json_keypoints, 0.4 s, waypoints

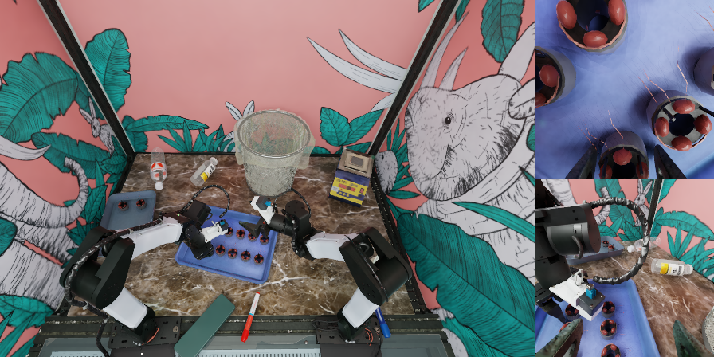R 321 10 166, 42 89 -17, 91 -42 6, 80. L 260 161 17, 12 -19 -97, -83 -56 1, 47. Camera -125 -23 900, 63 -4 -77, -1 -100 4
{"right": {"points": [270.7, -97.2, 186.5, 276.1, 30.5, 163.4, 366.4, -11.1, 169.1]}, "left": {"points": [246.0, 184.4, 133.7, 232.8, 142.3, 17.2, 288.1, 180.1, 16.6]}}

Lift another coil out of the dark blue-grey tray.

{"right": {"points": [270.8, -97.2, 186.8, 275.8, 30.7, 163.6, 366.7, -11.2, 169.4]}, "left": {"points": [266.3, 216.6, 191.6, 253.4, 171.3, 75.2, 312.3, 216.8, 74.7]}}
